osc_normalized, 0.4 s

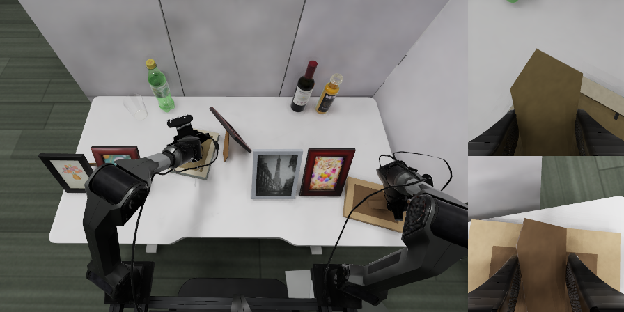R 233 -524 51, -11 -52 -85, -99 17 3, 34. L 458 181 62, 59 22 -77, 36 -93 0, 43. Camera 3 -5 848, 44 2 -90, 3 -100 -1

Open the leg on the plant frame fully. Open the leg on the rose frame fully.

[-0.002, 0.001, 0.001, 0.000, 0.000, 0.000, 1.00, -0.013, -0.014, 0.016, 0.037, -0.097, -0.019, 1.00]
